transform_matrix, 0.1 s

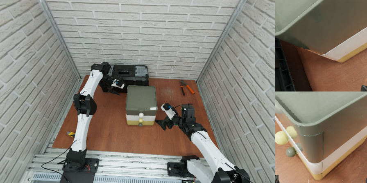R 266 -167 160, 52 69 -51, 80 -60 0, 92. L 476 113 168, -2 -71 -70, -82 41 -40, 92. Camera -123 -25 859, 64 2 -77, 4 -100 1
right matrix: 0.312 0.797 0.517 0.266 0.405 -0.604 0.687 -0.167 0.860 -0.005 -0.511 0.160; gripper: 0.092
left matrix: -0.572 -0.820 -0.016 0.476 -0.567 0.410 -0.715 0.113 0.593 -0.400 -0.699 0.168; gripper: 0.092

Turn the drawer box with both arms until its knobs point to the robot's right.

right matrix: 0.314 0.801 0.510 0.265 0.405 -0.599 0.691 -0.166 0.859 -0.010 -0.512 0.160
left matrix: -0.554 -0.831 -0.036 0.470 -0.562 0.406 -0.720 0.115 0.614 -0.379 -0.693 0.169
